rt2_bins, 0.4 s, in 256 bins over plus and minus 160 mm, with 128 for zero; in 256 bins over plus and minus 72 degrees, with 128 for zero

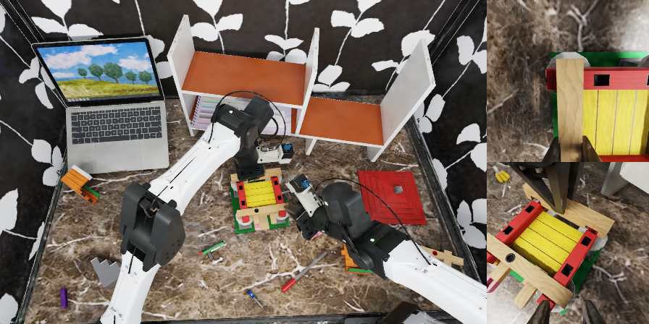R 285 -96 123, 58 50 -64, 64 -77 -1, 31. L 381 -7 111, 1 -24 -97, -99 -12 2, 18. Camera 22 40 818, 49 -2 -87, -3 -100 1

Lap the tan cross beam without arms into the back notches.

0 128 128 128 128 128 128 173 127 128 128 128 128 128 247
